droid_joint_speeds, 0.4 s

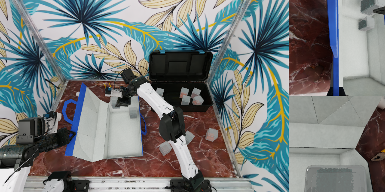R joints 36 134 135 -61 -27 -54, 410 84 174, 7 63 -77, 99 6 14, 50. L joints 3 39 59 -70 22 -18, 177 248 245, 60 -34 -73, 7 -88 47, 5. Camera -111 -66 884, 62 -1 -78, 0 -100 1

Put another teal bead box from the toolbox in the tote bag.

[0.02, 0.05, 0.00, 0.00, 0.02, -0.01, 0.58, 0.00, 0.00, 0.00, 0.00, 0.00, 0.00, 1.00]
